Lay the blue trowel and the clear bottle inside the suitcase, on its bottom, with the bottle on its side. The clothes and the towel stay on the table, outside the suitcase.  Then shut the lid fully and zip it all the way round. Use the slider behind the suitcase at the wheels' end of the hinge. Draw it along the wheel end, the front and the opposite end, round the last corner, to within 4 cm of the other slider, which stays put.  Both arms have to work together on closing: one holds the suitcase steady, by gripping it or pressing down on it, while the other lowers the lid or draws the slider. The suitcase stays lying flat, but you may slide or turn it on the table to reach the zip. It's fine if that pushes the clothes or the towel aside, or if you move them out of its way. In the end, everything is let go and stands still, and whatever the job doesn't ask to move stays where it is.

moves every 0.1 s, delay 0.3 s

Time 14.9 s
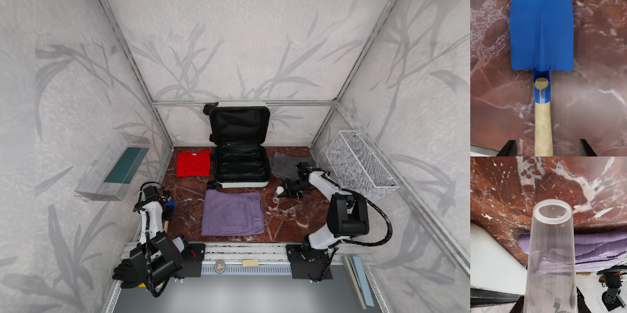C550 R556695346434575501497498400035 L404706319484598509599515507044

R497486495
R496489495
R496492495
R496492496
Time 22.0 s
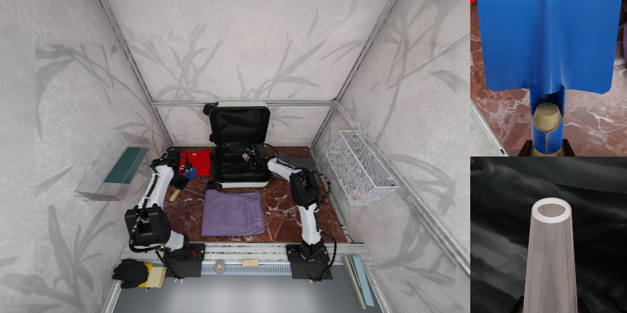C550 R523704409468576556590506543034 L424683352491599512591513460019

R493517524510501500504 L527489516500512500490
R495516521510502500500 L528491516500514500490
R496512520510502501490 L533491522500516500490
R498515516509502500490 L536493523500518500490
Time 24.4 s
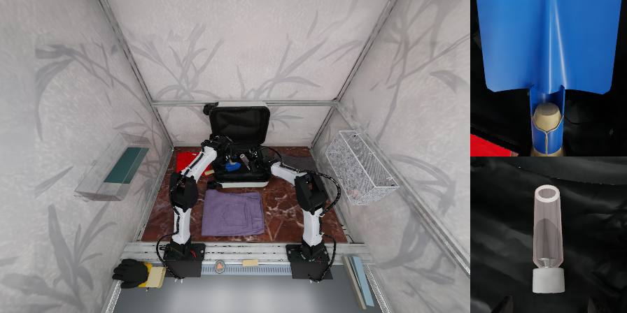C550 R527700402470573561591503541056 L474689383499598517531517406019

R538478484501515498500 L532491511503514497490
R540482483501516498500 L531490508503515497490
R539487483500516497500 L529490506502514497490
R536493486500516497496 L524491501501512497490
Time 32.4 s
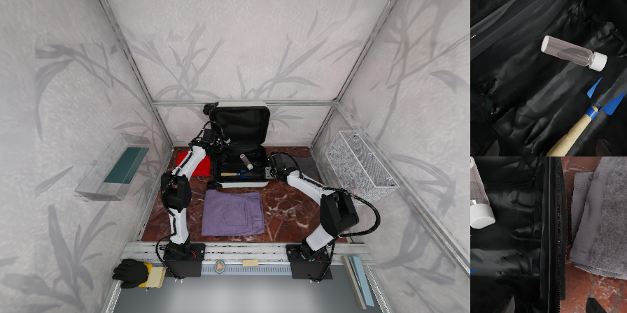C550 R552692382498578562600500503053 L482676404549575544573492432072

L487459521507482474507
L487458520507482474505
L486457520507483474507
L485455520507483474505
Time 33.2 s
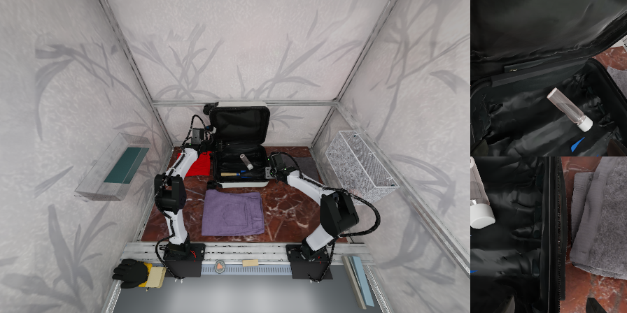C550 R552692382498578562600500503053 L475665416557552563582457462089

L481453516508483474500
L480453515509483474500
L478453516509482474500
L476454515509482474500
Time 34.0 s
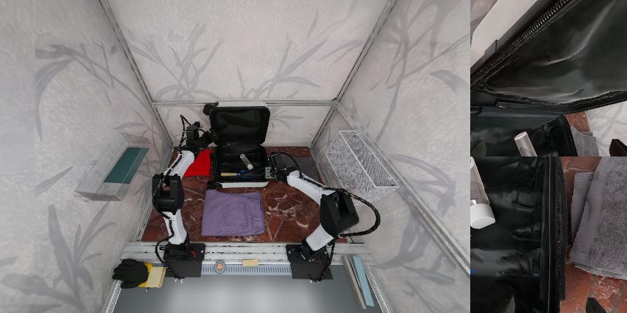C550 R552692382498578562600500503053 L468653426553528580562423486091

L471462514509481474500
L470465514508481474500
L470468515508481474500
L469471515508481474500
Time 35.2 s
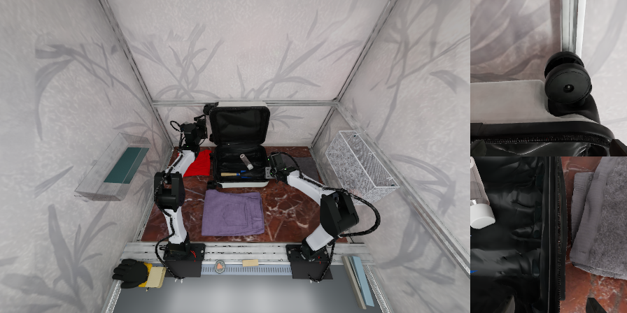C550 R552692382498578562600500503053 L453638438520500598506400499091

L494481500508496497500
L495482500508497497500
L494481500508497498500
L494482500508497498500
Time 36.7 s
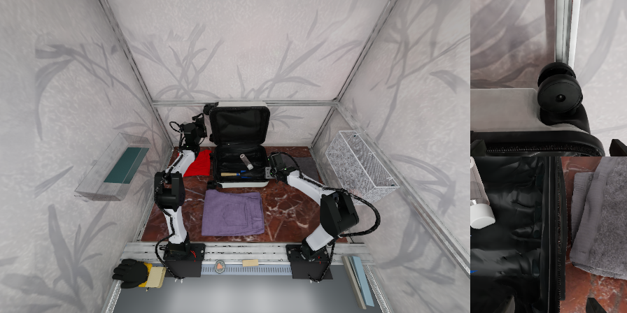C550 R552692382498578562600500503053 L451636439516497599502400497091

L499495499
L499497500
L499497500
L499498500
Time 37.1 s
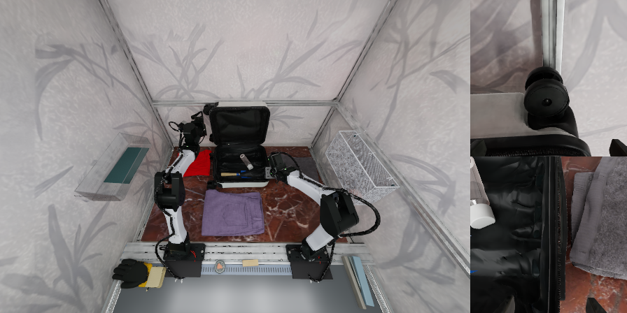C550 R552692382498578562600500503053 L450633439514493599501400493091

L500498500
L500498500
R500506506 L501498509
R500513511 L502498519
R498522518 L503499532
R499532524 L504504539
R499528519 L502509528497500500500
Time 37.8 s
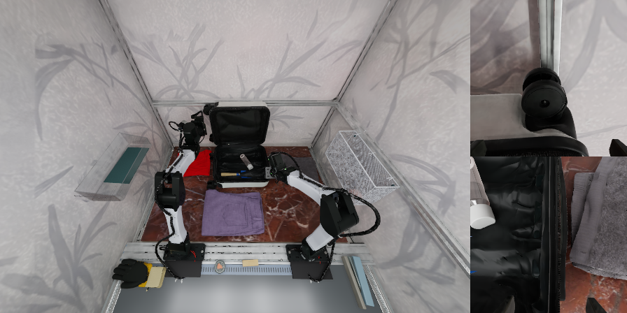C550 R552691383498578563600500503053 L450632440514491599500400491091

R498522519 L502512525495500501500
R496516520 L502511524494500501500
R496515520 L503506523496500501500
R496515518 L502510519494500501500
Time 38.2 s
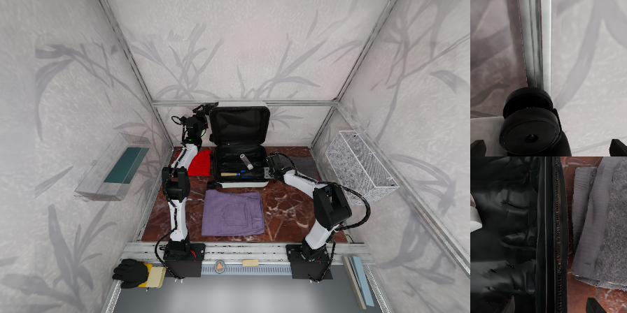C550 R552699387500579561600499501053 L451630451514487598500401487091

R496507514501497501475 L501515511493500501480
R495504511500497501475 L501513506494500501480
R496502509500497501469 L501511502495500501467
R494503506499497500481 L500504500497500500477
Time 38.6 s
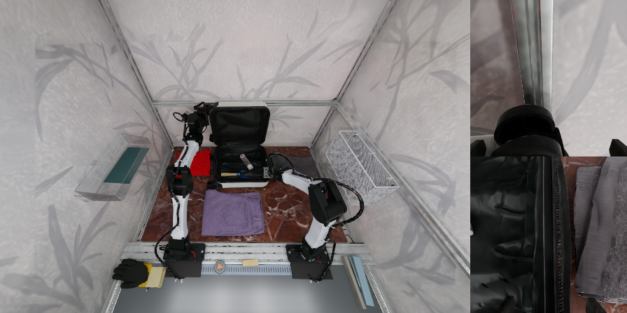C550 R552703390500579562600500501048 L452629458514487598500401487087

R493503506499495500484 L500501499499500500465
R492503506499495500484 L500497499500500500472
R492503506499495500484 L501496491499500500460
R492503506499495500490 L501495482499500500460
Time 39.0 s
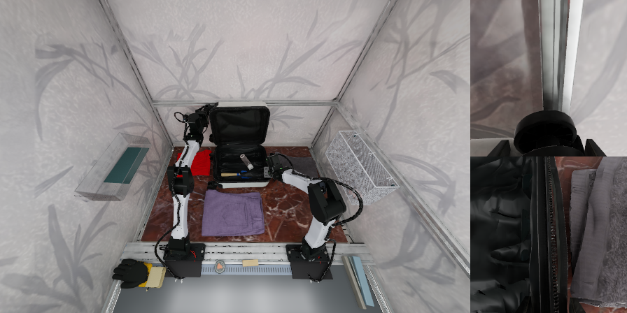C550 R553703391501578563600500499028 L452632459514491599500400491054

R492503506499495500490 L502494469498500500460
R492503506499495500490 L503493457496500500490
R493503505499496501490 L504494451495500500490
R495503503500497501490 L506496450495501500490
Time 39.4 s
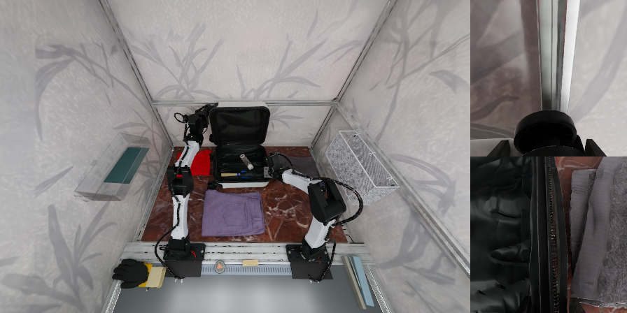C550 R553703391501578563600499499028 L452632457514490599500401490054

R495503502 L507498459496501500490
R495503502 L507501458496501500490
R495503502 L507504456496501500490
R495503502 L506504459496500500490
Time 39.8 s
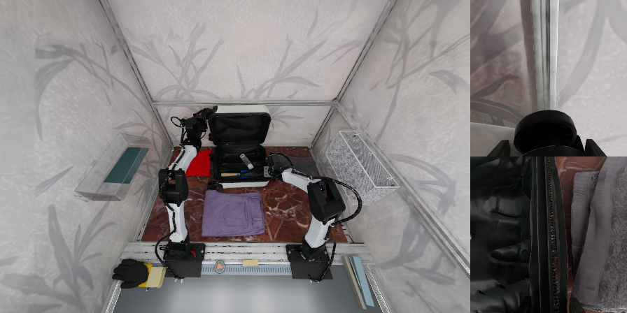C550 R553703392500578562600499500028 L451630444513493599501400493054

R495503502500497501514 L506508458495500499490
R496503502500497500507 L506510456496500499490
R496503502 L506510459496500499490
R500490490500500500511 L506512461495500499490
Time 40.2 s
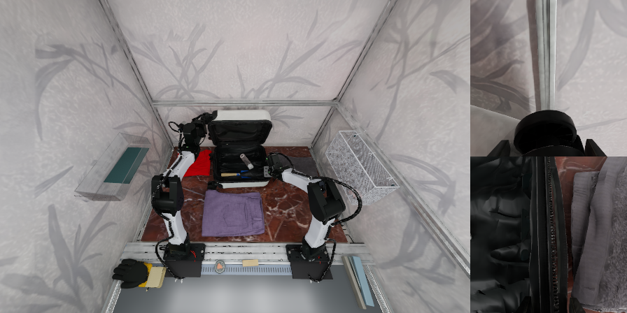C550 R553703392500578562600499501028 L452630433514495599501400495054

R501480479500501501513 L506514463496500499490
R503470470500501501508 L506516460496500499490
R516468463499502502500 L506519460495501499490
R528472462498503503500 L506520461495501499490
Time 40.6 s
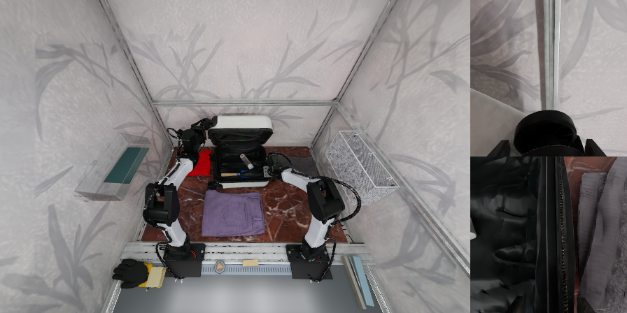C550 R552703392498578562600500504043 L452632422513497599501400497054

R537482462495504503500 L506521462496501499490
R532494471494504502500 L506517472496501499490
R533497472493503502500 L506518473497501499490
R534497470493502503500 L506521472496501499490
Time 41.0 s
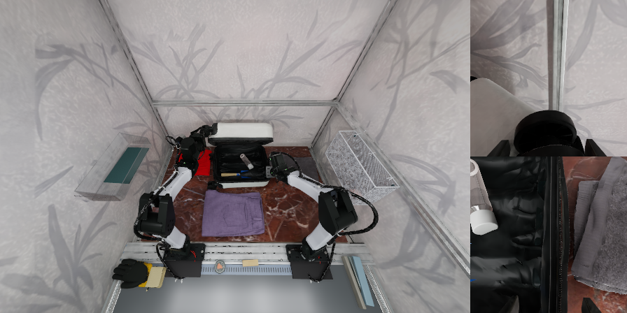C550 R553693385494576565600503506047 L453636411513499599501400499054

R542495466493503504500 L506525466496501499490
R534494471495503504500 L506522472496501498490
R526489469494504506507 L506525472496501498490
R521487465492506509507 L507529469497502498490
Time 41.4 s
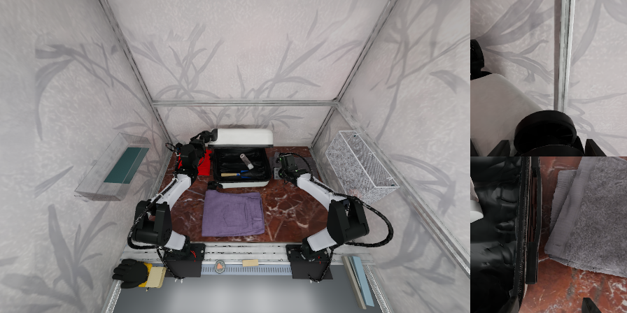C550 R563689379493578562600507503047 L453640403512501599502400500054

R520487464491507510500 L507531468496502498490
R514479464490513512505 L507531470496502498490
R503474465489516515504 L506531473497502498490
R495468466488520517507 L506531474497502498490
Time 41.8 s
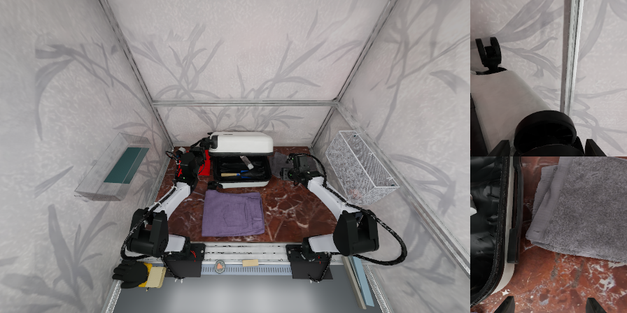C550 R572684373490578561599513500053 L453646395512502599502400502054

R493466465488522518505 L506532474497502498490
R491467463487523519507 L507532476497502497490
R491470461486524519505 L507532477497502497490
R492471461485524519507 L507533478497502497490
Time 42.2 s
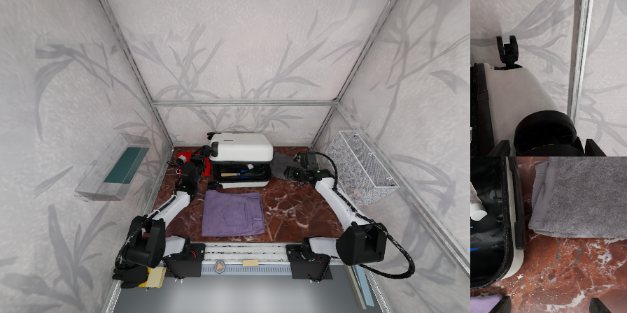C550 R573675367487580558596525486060 L453653388511502599503400502054

R492471461485525518505 L507533479497503497490
R492470461485525518507 L507534479497503497490
R492471460485525518505 L508535480497503497490
R493473461485525517507 L508541478497503497490
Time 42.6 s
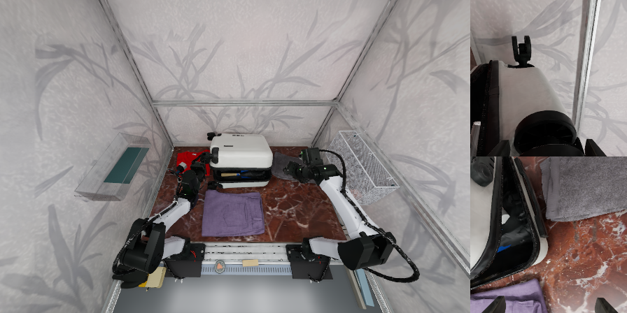C550 R569663361483582555586540467068 L453660382510502599503400502054

R494474461484524517505 L508546477497504497490
R498485468486519513500 L508538482497504496490
R502497476488514508500 L509533486497504496490
R504509482489509503500 L509527488498504496490
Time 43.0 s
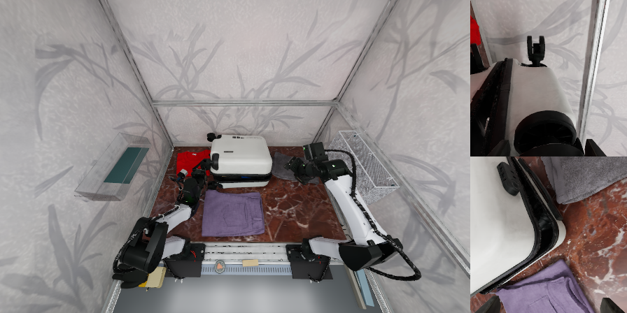C550 R564650354479582553570551449076 L453668377509502600504400502054

R504509485491506501500 L508519489499504496514
R503507488493505500500 L508512490499504496514
R503506490495504500500 L507512488497505496539
R503505491496504500500 L504509488497504498527
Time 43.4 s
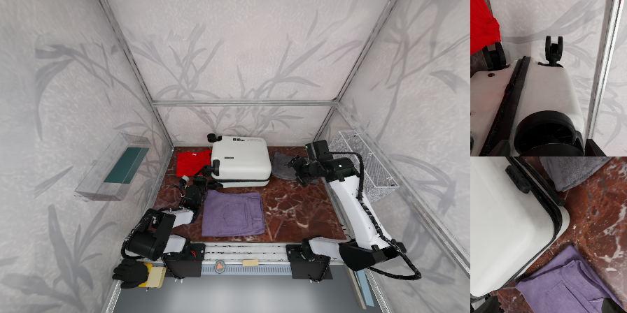C550 R563646350477583550559553439078 L453677374509503600504400502054

R503504491496504499500 L503509476490503498514
R504504491496503499500 L504509465482502498500
R504504491496503499500 L503509466474502499500
R505504491496504499500 L500523475466501501500
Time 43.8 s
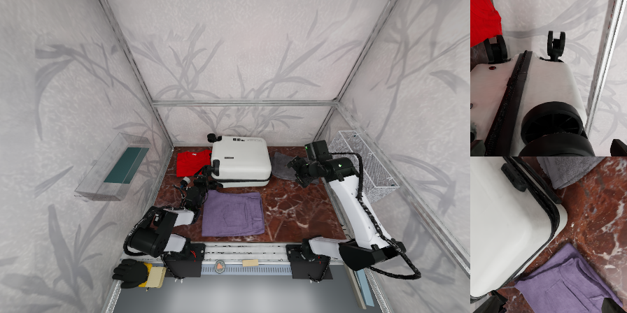C550 R563647349477584549558552438078 L455678372511503599500400503092

R505504491496504499500 L498535487458500504500
R505504491496504499500 L498539488456500504500
R505504492496503499500 L497536486456501504500
R505504491496503499500 L495531484458501502500
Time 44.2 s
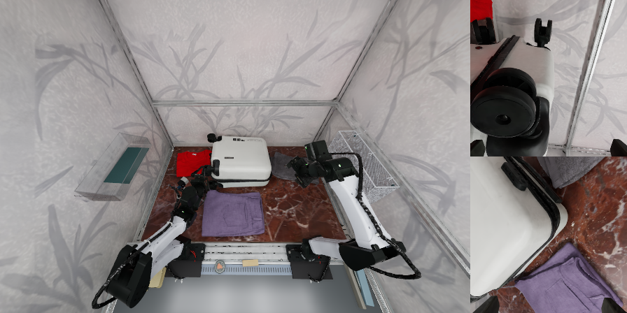C550 R563647349476584549558552438078 L457666365515510598494401511093

R505504491496504499500 L493525485459502501500
R505504491496504499500 L493523484459502500500
R505504491496504499500 L492519484460503499500
R505504492496504499500 L493516484461504498500
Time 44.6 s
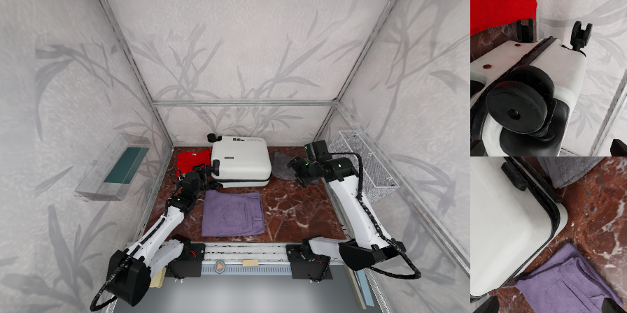C550 R563647349476584549558552438078 L457667367515541590496409542093

R505504492496503499500 L492514484461504497500
R505504491496503499500 L493512483461504496500
R505504491496504499500 L494510481463505496495
R505504492496504499500 L495511477466505497495
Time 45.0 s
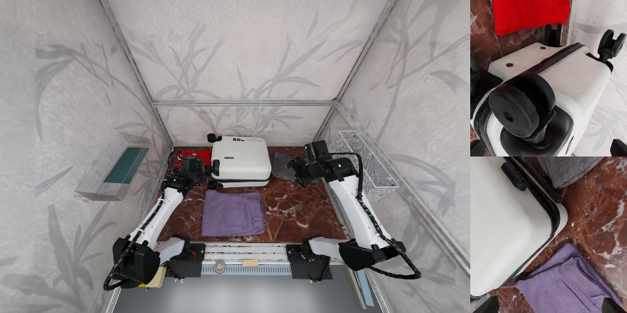C550 R563647349476584549558552438078 L455664370516565574495426567093

R505504492496504499500 L496512474469505497500
R505504492496504499500 L498514471475505498500
R505504492496504499500 L498513472478504498500
R505504491496503499500 L497510474479504498500
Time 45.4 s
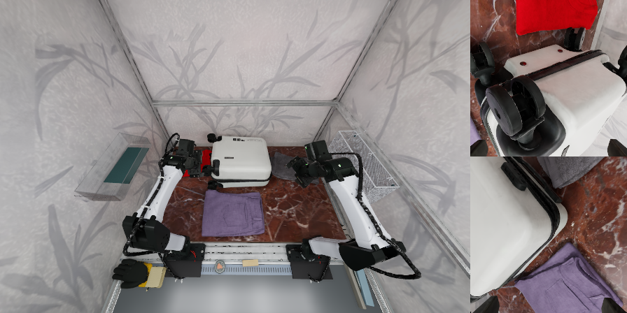C550 R563647349476584549558552438078 L452661374518581555494445583088

R505504491496503499500 L496506479479503498500
R505504491496504499500 L496505481479503498500
R505504492496504499500 L497507478479503498500
R505504492496504499500 L498509475481503498500
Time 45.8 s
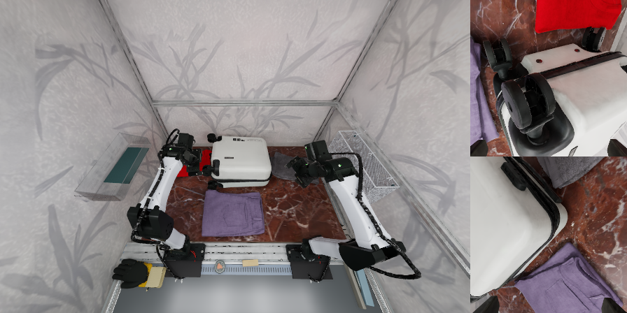C550 R563647349477584549558552438078 L452661374520588544495456590088

R505504492496503499500 L498511473484502498500
R505504492496503499500 L499511473487502498500
R505504492496504499500 L499510476489502499500
R505504491496504499500 L499509478490502499500
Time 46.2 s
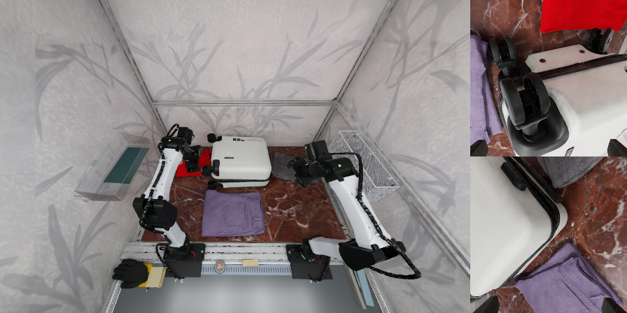C550 R563647349477584549558552438078 L451659375522591535495465593088

R505504491496504499500 L499509478490501499500
R505504491496504499500 L499508479490501499500
R505504492496504499500 L499508479490501499500
R505504492496503499500 L499508479490501499500
R505504491496503499500 L499508480491501499500
R505504491496503499500 L499508480491501499500
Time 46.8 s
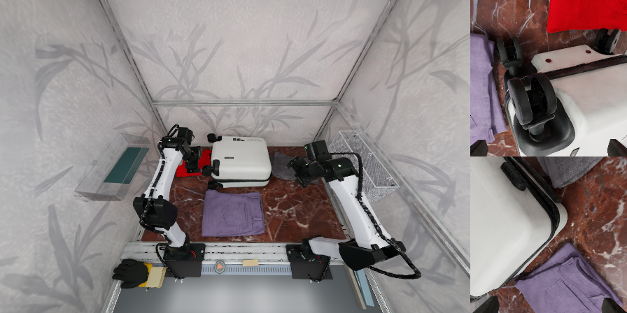C550 R563647349477584549558552438078 L451660374522592533496467594088

R505504491496504499500 L499507482492501499500
R505504491496504499500 L498507483492501499500
R505504491496504499500 L498507483492501499500
R505504492496503499500 L498507483492501499500
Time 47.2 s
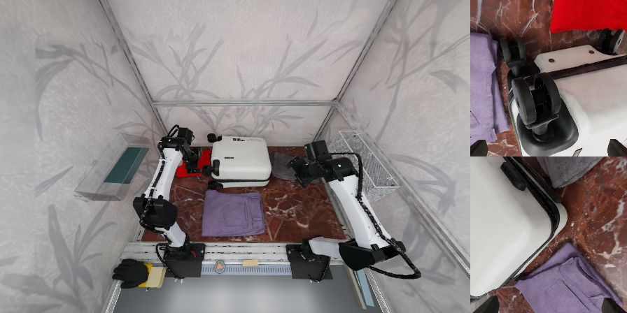C550 R563647349477584549558552438078 L451660373522592532496468595088

R505504492496503499500 L499507484493501499500
R504503493497503499500 L500507484493501499500
R504502494498503499500 L499507484493501499500
R504502494498503499500 L499507484493501499500
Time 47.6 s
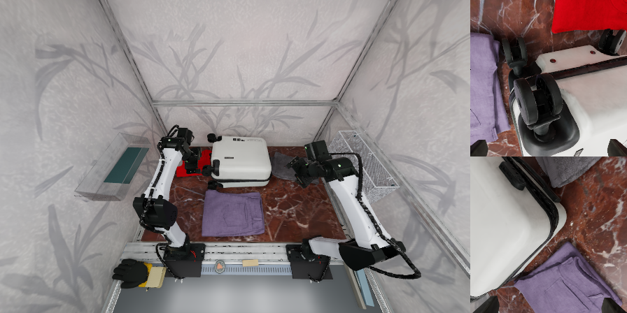C550 R563647349477585548558552437078 L451660373522592531496469595088

R504502494498503499500 L499507484493501499500
R504502494498503499500 L499507484493501499500
R504502494498503499500 L499506484493501500500
R504502494498502499500 L499506486493501500500
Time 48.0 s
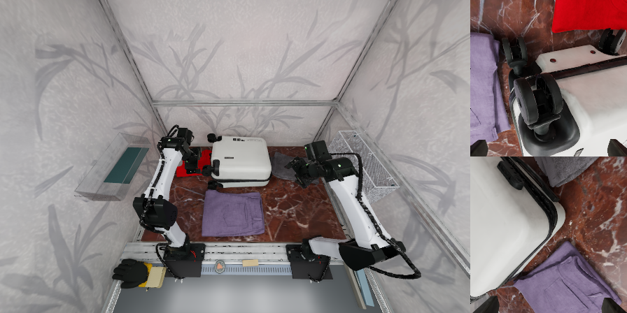C550 R563647349477585548558551436078 L451660373522592531496469595088

R504502494498502499500 L500505488495501500500
R504502494498502499500 L500504491496500500500
R504502494498503499500 L500504493497500500500
R504502494498503499500 L500503493497500500500
